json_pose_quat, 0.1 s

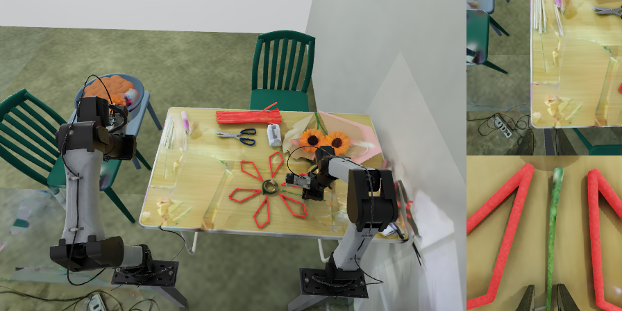R 316 -250 14, 3 26 -97, 98 -17 -1, 21. L 274 339 331, 49 -3 -87, -1 -100 2, 21. Camera -185 1 985, 57 3 -82, 5 -100 -1
{"right": {"position": [0.316, -0.250, 0.014], "rotation": [0.088, -0.760, -0.637, -0.096], "gripper": 0.021}, "left": {"position": [0.274, 0.339, 0.331], "rotation": [0.013, 0.968, -0.002, 0.251], "gripper": 0.021}}

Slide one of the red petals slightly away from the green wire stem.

{"right": {"position": [0.327, -0.250, 0.042], "rotation": [0.059, -0.754, -0.640, -0.132], "gripper": 0.022}, "left": {"gripper": 0.022}}
